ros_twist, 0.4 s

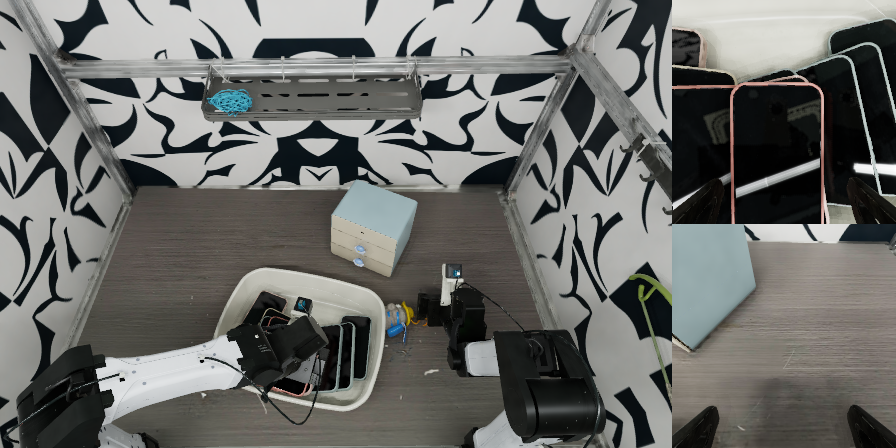R 371 -299 50, 85 1 -53, 1 -100 0, 91. L 211 32 83, 40 -16 -90, -30 -95 3, 91. Camera -95 -42 910, 62 -1 -78, -1 -100 0

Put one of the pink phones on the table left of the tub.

right_twist: {linear: {x: 0.000, y: 0.000, z: 0.000}, angular: {x: 0.00, y: 0.00, z: 0.00}}
right_gripper: {position: 0.091}
left_twist: {linear: {x: -0.001, y: 0.000, z: -0.002}, angular: {x: 0.01, y: 0.01, z: 0.00}}
left_gripper: {position: 0.091}
